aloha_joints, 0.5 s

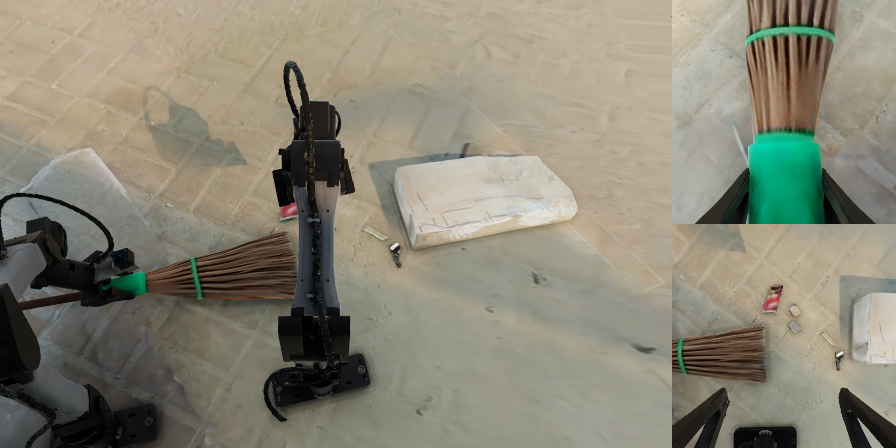R joints -13 78 99 -84 -5 -12, 279 -271 308, 46 -2 -89, -1 -100 2, 93. L joints 6 95 58 -55 37 96, 279 145 83, 4 -60 -80, -100 -2 -4, 52. Camera -259 -182 1061, 51 -13 -85, -24 -97 1
[0.097, 1.654, 1.020, -0.957, 0.649, 1.667, 0.56, -0.235, 1.360, 1.720, -1.460, -0.088, -0.209, 1.00]

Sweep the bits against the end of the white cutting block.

[0.214, 1.991, 1.434, -1.151, 0.653, 1.944, 0.50, -0.235, 1.360, 1.720, -1.460, -0.088, -0.209, 1.00]
